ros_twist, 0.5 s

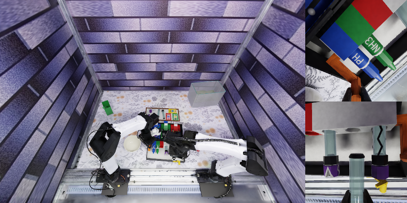R 96 -66 95, 1 14 -99, -17 -98 -14, 16. L 155 89 79, -31 -14 -94, -68 -66 32, 14. Camera -143 68 886, 65 0 -76, 0 -100 0

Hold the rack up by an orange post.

right_twist: {linear: {x: 0.018, y: -0.001, z: -0.022}, angular: {x: 0.00, y: 0.00, z: 0.00}}
right_gripper: {position: 0.000}
left_twist: {linear: {x: 0.000, y: 0.000, z: -0.001}, angular: {x: 0.00, y: -0.01, z: 0.00}}
left_gripper: {position: 0.000}
